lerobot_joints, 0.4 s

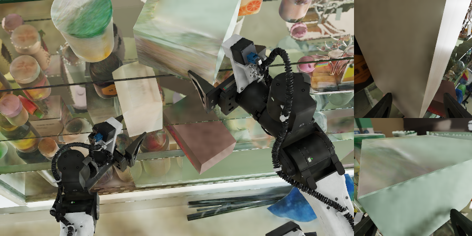R joints 21 64 85 -29 -13 -2, 315 -70 571, 82 55 -15, 56 -83 0, 94. L joints -1 60 17 35 43 4, 301 107 305, 71 -70 -11, -70 -72 4, 67. Camera -72 37 1278, 37 -4 -93, -10 -99 0
{"right_j1.pos": 21.0, "right_j2.pos": 64.5, "right_j3.pos": 84.6, "right_j4.pos": -29.1, "right_j5.pos": -12.9, "right_j6.pos": -2.2, "right_grip.pos": 100, "left_j1.pos": -1.3, "left_j2.pos": 60.5, "left_j3.pos": 17.0, "left_j4.pos": 34.9, "left_j5.pos": 42.7, "left_j6.pos": 3.5, "left_grip.pos": 72}

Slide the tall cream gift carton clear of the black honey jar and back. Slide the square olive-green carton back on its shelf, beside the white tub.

{"right_j1.pos": 14.1, "right_j2.pos": 73.1, "right_j3.pos": 91.5, "right_j4.pos": -26.4, "right_j5.pos": -33.3, "right_j6.pos": -5.4, "right_grip.pos": 100, "left_j1.pos": -11.3, "left_j2.pos": 68.6, "left_j3.pos": 22.0, "left_j4.pos": 43.2, "left_j5.pos": 31.9, "left_j6.pos": 2.4, "left_grip.pos": 72}
